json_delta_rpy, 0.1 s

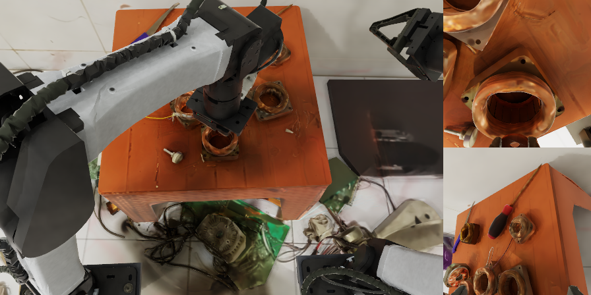R 373 -291 201, 73 43 -53, -4 -75 -66, 68. L 269 -10 88, -1 0 -100, -55 -84 1, 19. Camera 23 8 615, 37 -3 -93, -4 -100 2

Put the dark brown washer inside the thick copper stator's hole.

{"left": {"position": {"x": -0.6, "y": 0.3, "z": -4.1}, "grip": 0.16}}
